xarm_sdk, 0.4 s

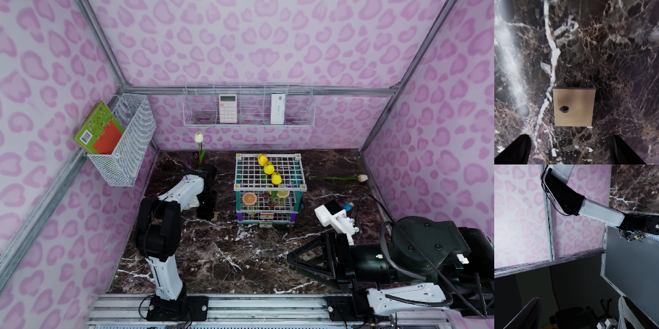R 25 -32 471, 8 92 -38, -4 -38 -92, 67. L 343 228 53, 0 -1 -100, 100 -4 0, 66. Camera -81 59 886, 63 1 -77, 0 -100 -1
right.set_servo_cartesian([24.7, -31.6, 471.2, -112.6, 0.1, -5.1])
right.set_gripper_position(613)
left.set_servo_cartesian([342.5, 228.4, 53.0, -179.9, 0.4, 87.9])
left.set_gripper_position(608)

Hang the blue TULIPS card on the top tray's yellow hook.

right.set_servo_cartesian([24.9, -31.7, 471.5, -112.6, 0.1, -5.1])
right.set_gripper_position(622)
left.set_servo_cartesian([348.5, 228.5, 39.7, -180.9, 0.4, 87.8])
left.set_gripper_position(613)
